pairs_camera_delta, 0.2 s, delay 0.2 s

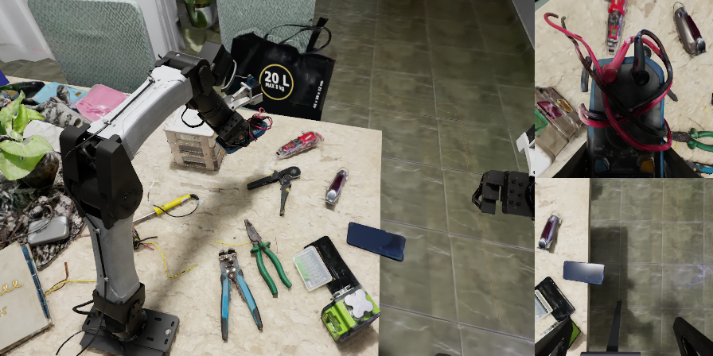R 412 43 560, 8 18 98, 98 17 -11, 95. L -73 -103 800, 37 39 84, 61 58 -54, 61. Camera 778, 0 -60 -80

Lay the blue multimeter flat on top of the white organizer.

R: position x=+0 y=+0 z=+0 | L: position x=-51 y=-28 z=+12 rotation rx=-0.3 ry=-9.0 rz=-6.6 grip=-40
